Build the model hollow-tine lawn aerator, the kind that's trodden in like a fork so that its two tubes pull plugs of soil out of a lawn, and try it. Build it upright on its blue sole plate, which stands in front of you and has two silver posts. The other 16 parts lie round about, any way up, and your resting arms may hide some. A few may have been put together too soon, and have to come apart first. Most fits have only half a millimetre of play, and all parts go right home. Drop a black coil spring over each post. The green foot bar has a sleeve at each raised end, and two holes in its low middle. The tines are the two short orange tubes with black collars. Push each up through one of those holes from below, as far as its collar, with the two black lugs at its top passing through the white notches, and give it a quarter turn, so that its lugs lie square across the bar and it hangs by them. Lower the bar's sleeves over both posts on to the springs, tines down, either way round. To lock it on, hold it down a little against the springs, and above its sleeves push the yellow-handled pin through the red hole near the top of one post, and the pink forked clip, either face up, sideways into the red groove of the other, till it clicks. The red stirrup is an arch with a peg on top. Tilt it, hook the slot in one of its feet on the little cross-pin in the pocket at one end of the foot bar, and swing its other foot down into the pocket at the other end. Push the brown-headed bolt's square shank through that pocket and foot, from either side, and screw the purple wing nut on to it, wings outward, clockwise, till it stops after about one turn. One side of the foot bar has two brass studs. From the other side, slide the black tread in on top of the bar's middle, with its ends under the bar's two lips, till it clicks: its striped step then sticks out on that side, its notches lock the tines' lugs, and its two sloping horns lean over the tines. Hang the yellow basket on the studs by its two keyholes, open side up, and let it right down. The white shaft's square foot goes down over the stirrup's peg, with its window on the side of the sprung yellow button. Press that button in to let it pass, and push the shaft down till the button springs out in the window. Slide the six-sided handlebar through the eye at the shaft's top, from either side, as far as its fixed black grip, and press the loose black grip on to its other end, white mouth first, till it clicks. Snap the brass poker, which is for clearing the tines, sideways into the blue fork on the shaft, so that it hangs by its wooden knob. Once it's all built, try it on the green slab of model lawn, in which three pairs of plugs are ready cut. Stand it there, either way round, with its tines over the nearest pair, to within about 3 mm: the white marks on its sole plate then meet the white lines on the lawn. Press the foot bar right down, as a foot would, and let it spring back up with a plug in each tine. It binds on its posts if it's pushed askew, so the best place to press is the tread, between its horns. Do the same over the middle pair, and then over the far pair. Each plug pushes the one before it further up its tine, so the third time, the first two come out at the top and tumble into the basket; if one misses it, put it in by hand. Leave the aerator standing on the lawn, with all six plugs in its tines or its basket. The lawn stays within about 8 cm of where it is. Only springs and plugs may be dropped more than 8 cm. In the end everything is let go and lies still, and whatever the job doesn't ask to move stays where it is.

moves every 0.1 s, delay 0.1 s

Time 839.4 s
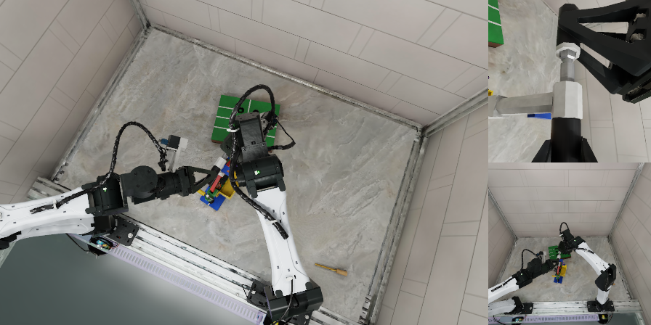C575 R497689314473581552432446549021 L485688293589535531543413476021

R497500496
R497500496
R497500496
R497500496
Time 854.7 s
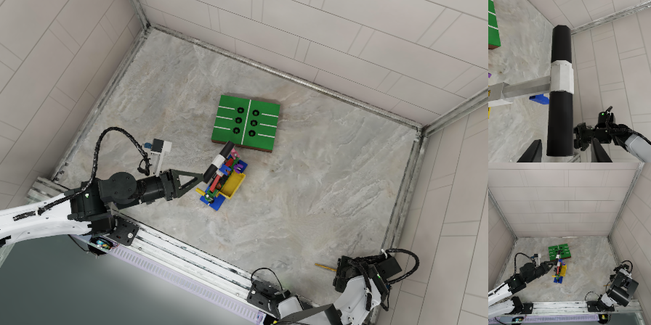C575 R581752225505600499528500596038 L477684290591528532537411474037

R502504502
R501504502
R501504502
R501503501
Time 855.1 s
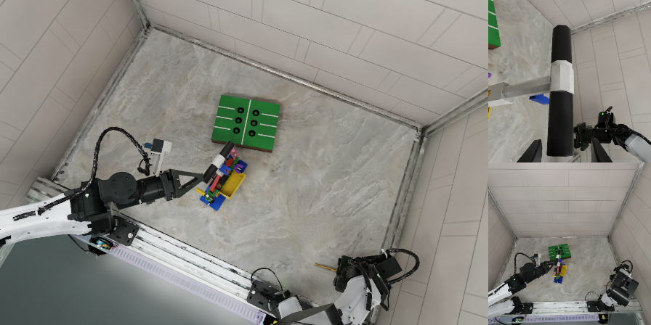C575 R582752225506600499528500596038 L477685290591528532537411474037

R501502500
hold
hold
hold
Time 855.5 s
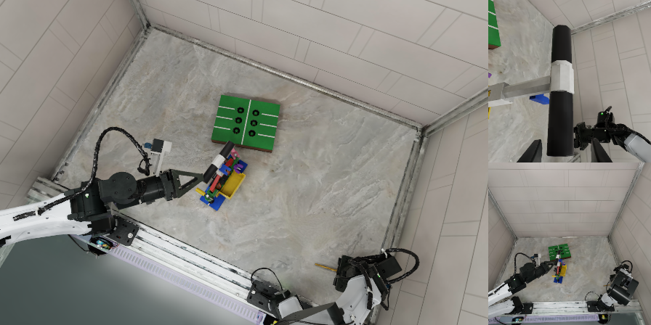C575 R582753225506600499528500596038 L477685290591528532537411474037

R499500500500500500463
R499500500500500500463
R499500500500501500483
R500500500500501500488
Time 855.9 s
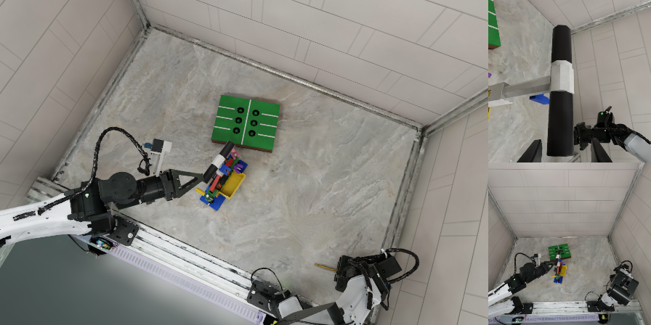C575 R582753225506600499529500596013 L477685290591528532537411474037

R500500500500500500488
R500500500500500500488
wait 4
R493491497499500503490 L501499503499501502500
R487483494497500506490 L502498507499502503500
R490471495498500505490 L503494510499502504500
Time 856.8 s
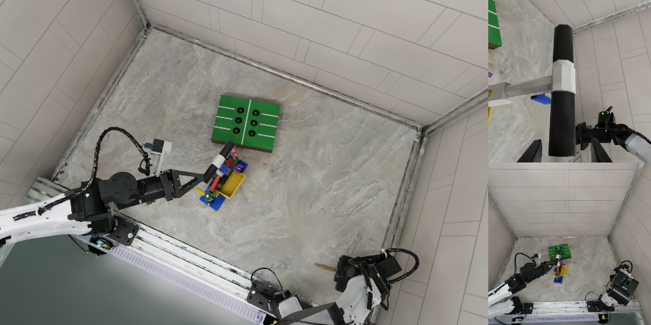C575 R581753225504600498529500596013 L477686291590530532538411474037

R496461498 L503485512
R510459508502497494490 L505477511501504500500
R517462515504493490490 L507475510501506499500
R519473523505488487490 L509475517502507497500
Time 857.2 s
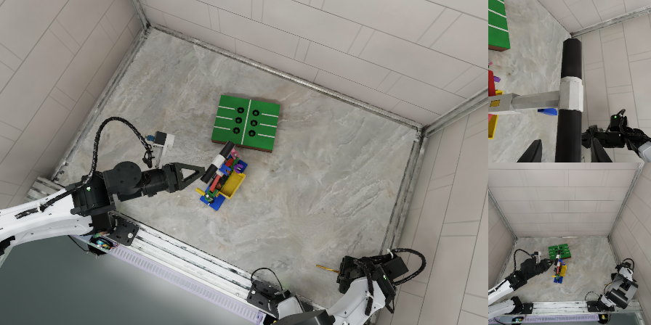C575 R582744225505600498529500596013 L477685295589534532542412477037

R520481531506483485490 L511476523502508495500
R521484547509476479490 L509485528502507495500
R525482561512470473490 L509489530503508493500
R516478577515463469490 L508489525505510491500
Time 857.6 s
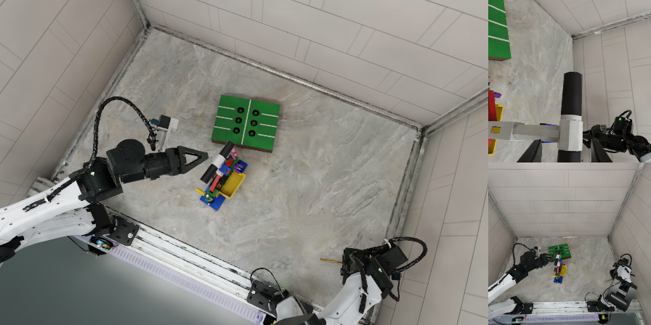C575 R585739237520598507507491599013 L479685306589536529542412479037

R507475588517458467490 L508487523507511489500
R493468593519457467490 L505491522509513488500
R485462593522458467490 L501498524510514488500
R475455588524460468490 L497502521518518488500
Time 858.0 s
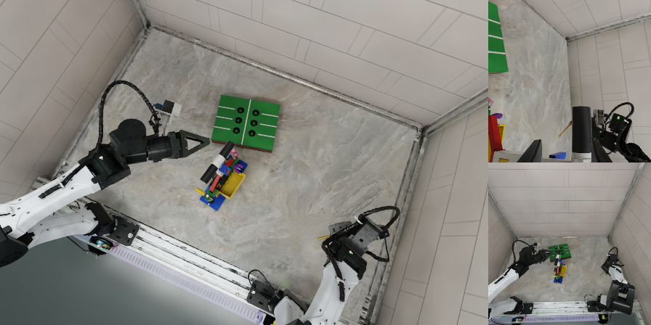C575 R581737259534589530465483592013 L479686315592530525536410476037

R466451584526461469490 L496500516526523486500
R456446577528463470490 L496503508535527486500
R449442571530465472490 L497508504541529487500
R442437561532467474490 L501507491546530487500
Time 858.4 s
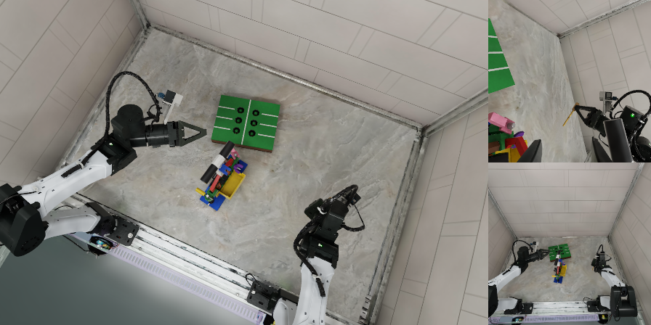C575 R566730281534572560426480565013 L477694324597520514524412459037

R437433554533469476490 L504504482549531486500
R432429543535470479490 L506500472550531485500
R429427534536471481490 L506500468549530484500
R427426522537473484490 L503503468546527483500
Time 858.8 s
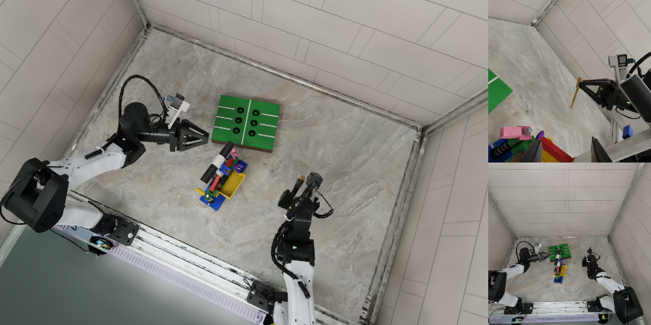C575 R544719295519550585406485530013 L478701321599510492501432427037

R425425513537474486490 L501506468543526483500
R427427501536476490490 L498508469540524483500
R431430493535478493490 L497508468539523483500
R443437487531482496490 L495510468536522483500
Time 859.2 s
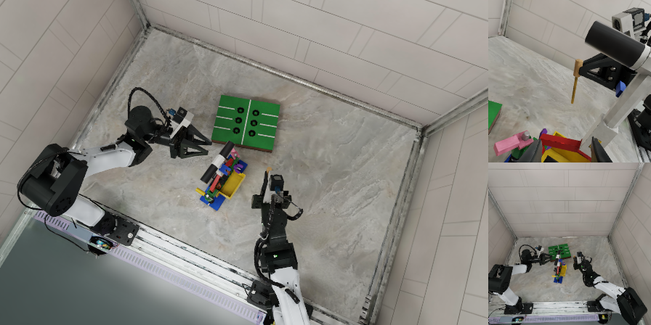C575 R518706297495525597400493497013 L479705315596503473476463410037

R453443485528485498490 L494512470533520484500
R466453490522490499490 L495514476524516488500
R472462495518494501490 L496514482516512492500
R478471501513496501490 L498509488510508494500
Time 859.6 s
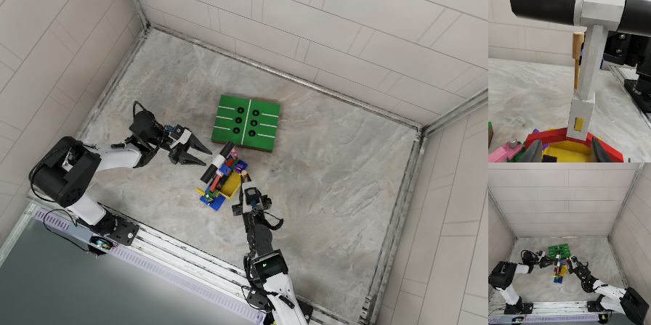C575 R503697293479508597402498479013 L478709308591501458458490410037

R480478505509497501490 L498505492506506496500
R488478505508499501490 L499502493504504497500
R492473504509499502490 L499500494503504498500
R496468503511500503490 L499500495502503499500
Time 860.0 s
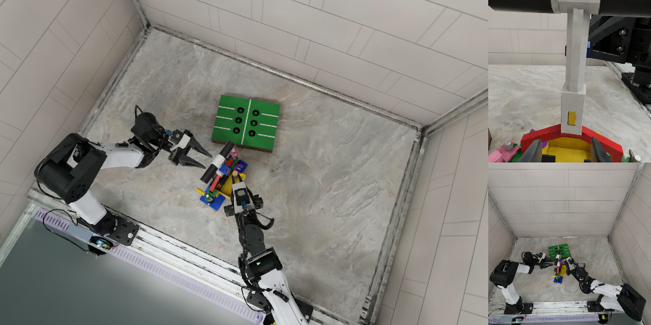C575 R498699293477509597403500476013 L478711306589500455455497411037

R496468503511499503490 L499501495501503500500
R496469503510499503490 L499501496
R496470503510499503490 L500501498
R496474502509499503490
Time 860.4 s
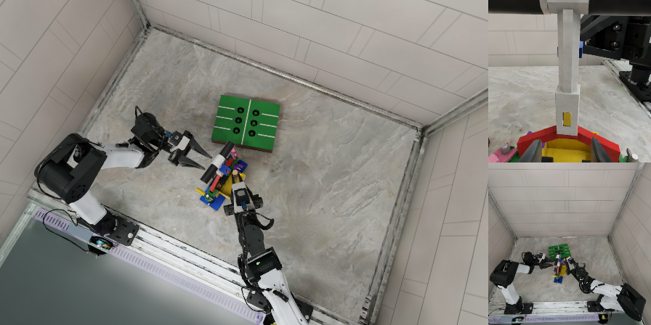C575 R498697294477506597403500477013 L477711305588500453453499412037

R497482501506499502490
R498492500
R499498500
hold
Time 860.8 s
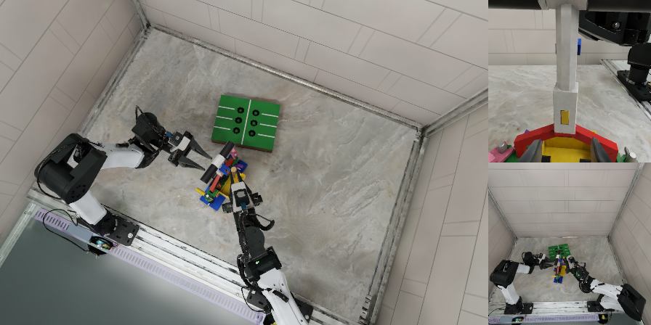C575 R497691294477498597403499477013 L477712305588501452452498412037

L500498501
L500498501
L500498501
L500498501
L500498501
L500498500
L500498500
L500498501
L508497499501498499500
L516496498501496498500
L522497494501497498500
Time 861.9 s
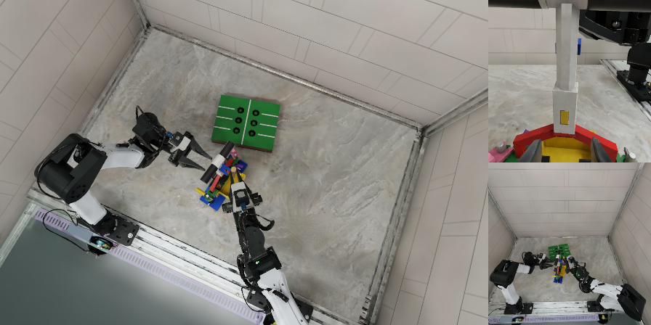C575 R497691294476498597403499476013 L478712304588501452452498412037

L525498492500497499500
L522500494
L519504495498497501500
L515505497498498501500
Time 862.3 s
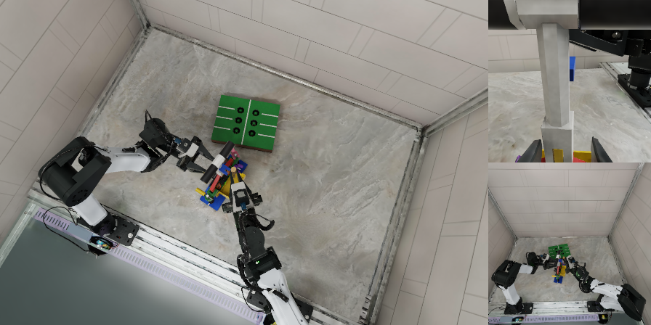C575 R497691294476498597403499476013 L484709300587500451451501413037

L513506498498498501500
L509507501497498502500
L506507502497498502500
L504507504497498502500
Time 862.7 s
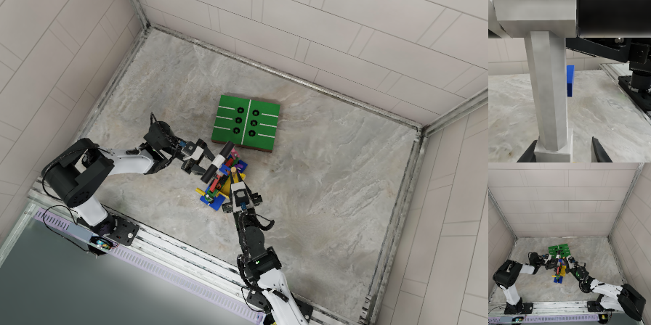C575 R497691294476499597403499476013 L487709298587500451451502413037

L503507504497498502500
L503508503497498502500
L503507503498498502500
L502506503
L501503502
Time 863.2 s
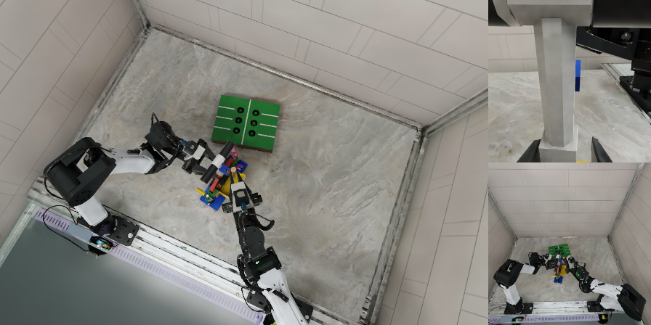C575 R497691294476499597403499476013 L488710299587500452452500413037

L501502501
hold
hold
L500501499500500500463
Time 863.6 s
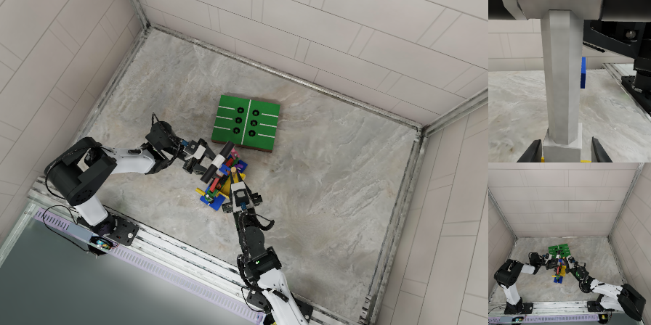C575 R497691294476499597403499476013 L488711299588500452452499412037

L500501499499500500463
L500501499499500500478
L499501499500500500478
L499501499500500500478
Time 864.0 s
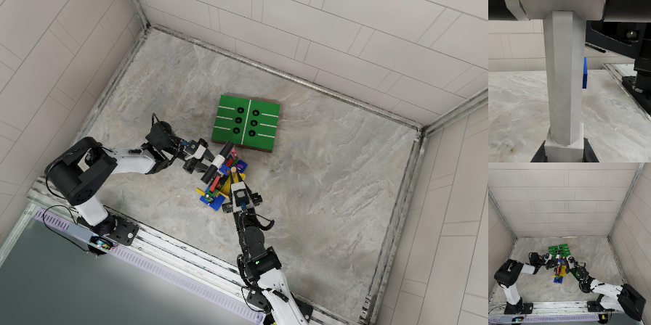C575 R497691294476499597403499476013 L488711299588500453453499412023

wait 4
R498499498
R495499496500498500490
R494499497
R496498499
R497499501
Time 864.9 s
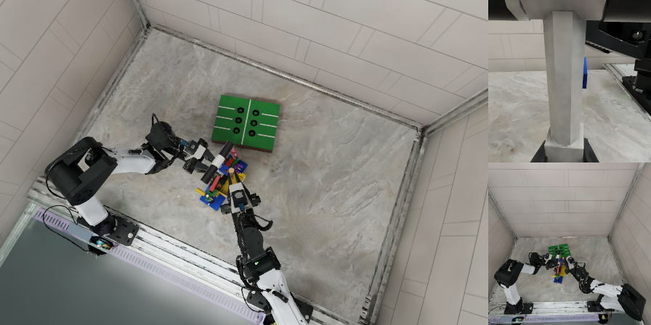C575 R495691294475499597403499475013 L488711299588500453453500412023

R496499502
R496499503
R495498505500499500490
R496497505
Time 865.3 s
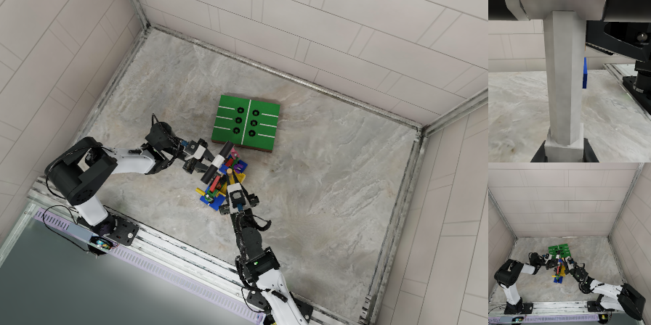C575 R494692293474500596404499474013 L488711299588500453453500412023

R496495505
R497495504
R497494504
R498494503
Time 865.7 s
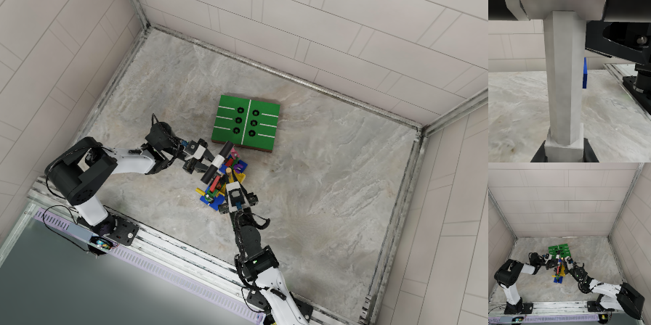C575 R494692294474500596404500474013 L488711299588500453453500412023

R498494503
R498494503
R498494503
R499495502
R499497501
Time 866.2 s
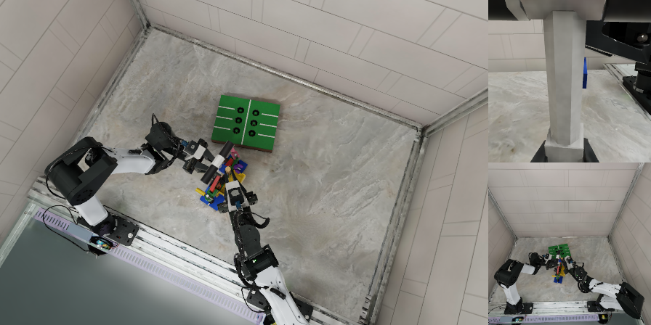C575 R493691295473500596404499473013 L488711299588500453453500412023

hold
hold
R500498500
R500497500
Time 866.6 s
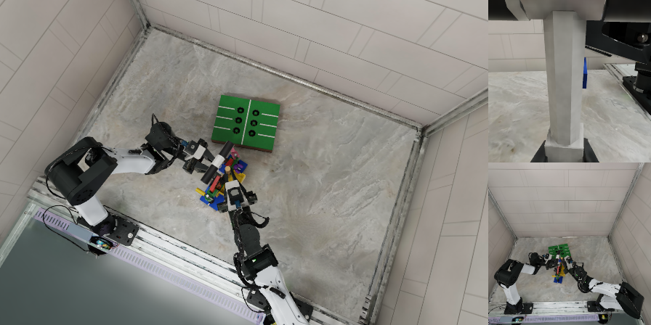C575 R493691295473500596404499473013 L488711299588500453453500412023

R500498500
hold
hold
hold
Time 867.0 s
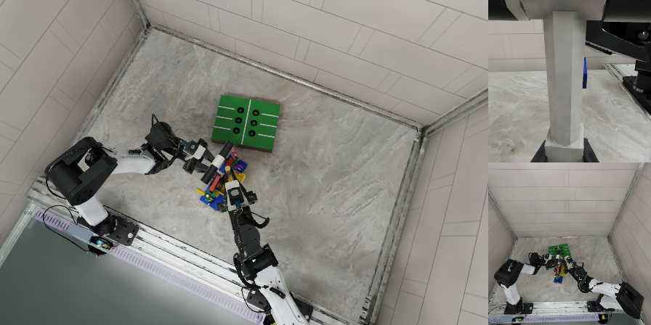C575 R493691295473499596404499473013 L488711299588500453453500412023

hold
R498501501
R497501502500501500490
R494501503
R493502502
R493501502500499500490
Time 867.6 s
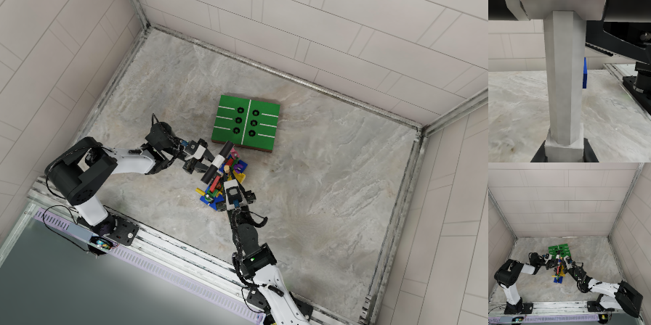C575 R492691296474499597403499474013 L488711299588500453453499412023

R494501501
R494501500
R494502500
R496502500
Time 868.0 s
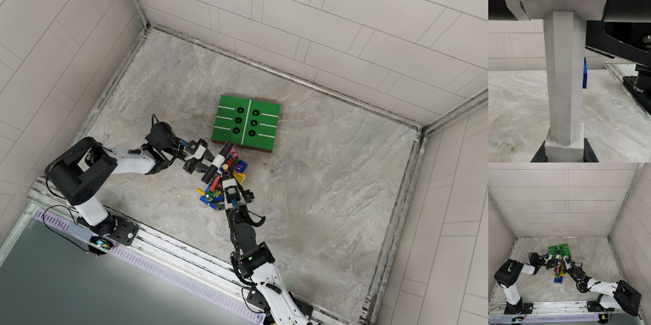C575 R492691296476499597403499476013 L488711299588500453453499412023

R497503500
R498504500500498500490
R500505500500499500490
R500505499
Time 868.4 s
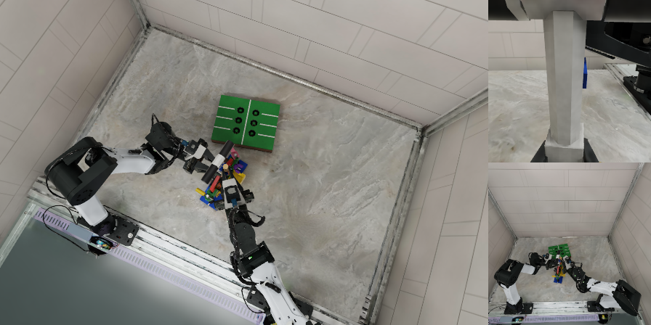C575 R492691296476499597403499476013 L488711299589500454454499411023

R500505499
R500505499
R499505499
R499505499
R500505499
R500505499
